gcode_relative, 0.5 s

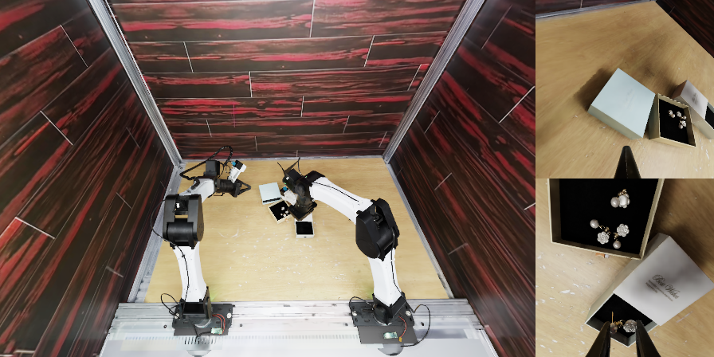R 339 -55 81, 4 4 -100, 63 -77 0, 23. L 481 164 100, 29 -81 -51, -73 -54 43, 0. Camera -112 61 892, 63 1 -78, -1 -100 -3

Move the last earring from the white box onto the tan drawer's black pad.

T1 G91 G1 X35.8 Y40.8 Z2.4 A5.9 B-5.6 C16.0 S22.1
